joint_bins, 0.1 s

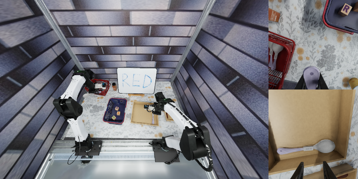R joints 10 77 52 -51 -6 -72, 261 -242 104, 21 15 -97, 97 -15 19, 35. L joints 2 118 122 -88 9 81, 410 290 192, 9 -15 -99, -98 -19 -6, 22. Camera -50 -58 799, 63 0 -77, -1 -100 0

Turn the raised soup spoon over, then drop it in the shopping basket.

131 133 131 125 133 130 93 128 130 130 128 124 133 0
